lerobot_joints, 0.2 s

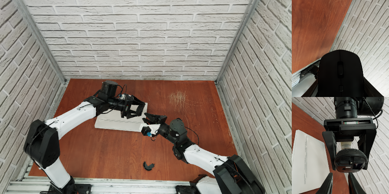R joints 33 72 24 45 -18 -56, 294 -59 213, 64 77 -5, 47 -33 82, 23. L joints -29 100 77 -15 52 -82, 334 -31 223, 4 -92 -38, 43 -33 84, 58. Camera -133 -76 900, 63 2 -78, 2 -100 -2
{"right_j1.pos": 32.5, "right_j2.pos": 71.5, "right_j3.pos": 23.6, "right_j4.pos": 45.1, "right_j5.pos": -18.0, "right_j6.pos": -56.4, "right_grip.pos": 27, "left_j1.pos": -28.7, "left_j2.pos": 100.1, "left_j3.pos": 76.9, "left_j4.pos": -15.4, "left_j5.pos": 51.8, "left_j6.pos": -82.3, "left_grip.pos": 66}

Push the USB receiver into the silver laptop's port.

{"right_j1.pos": 34.2, "right_j2.pos": 72.8, "right_j3.pos": 25.5, "right_j4.pos": 44.7, "right_j5.pos": -15.6, "right_j6.pos": -56.0, "right_grip.pos": 27, "left_j1.pos": -27.9, "left_j2.pos": 100.3, "left_j3.pos": 76.5, "left_j4.pos": -15.9, "left_j5.pos": 50.0, "left_j6.pos": -81.9, "left_grip.pos": 54}
